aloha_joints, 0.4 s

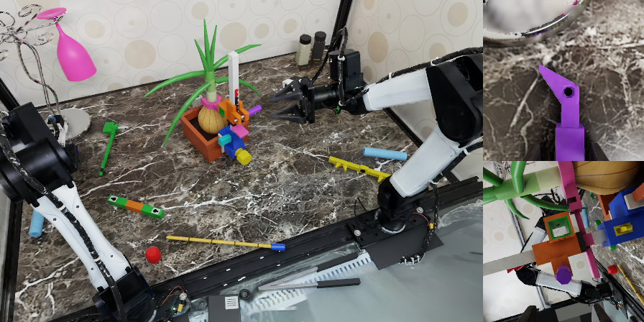R joints 5 83 37 19 -71 77, 301 -117 191, 20 97 -13, -24 -8 -97, 44. L joints 19 119 76 -20 16 28, 457 425 16, 49 -10 -86, -21 -98 0, 39. Camera -237 166 730, 59 -21 -78, -34 -94 0
[0.333, 2.079, 1.322, -0.343, 0.275, 0.493, 0.41, 0.090, 1.455, 0.652, 0.339, -1.246, 1.347, 0.47]

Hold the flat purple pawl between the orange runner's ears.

[0.325, 2.086, 1.327, -0.340, 0.272, 0.486, 0.30, 0.090, 1.455, 0.652, 0.339, -1.246, 1.347, 0.47]
